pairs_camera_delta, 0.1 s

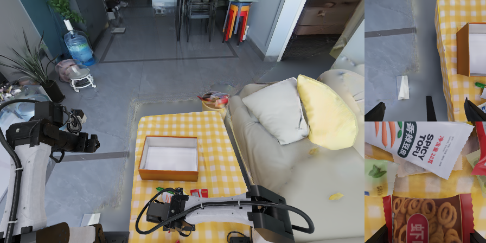R -13 406 700, 0 57 82, 100 -2 1, 74. L -367 89 658, 2 24 97, 100 1 -2, 92. Camera 859, 0 -68 -73

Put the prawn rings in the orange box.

R: position x=-1 y=-6 z=-7 rotation rx=+0.1 ry=-0.4 rz=+0.4 grip=-1 | L: position x=+0 y=+0 z=+0
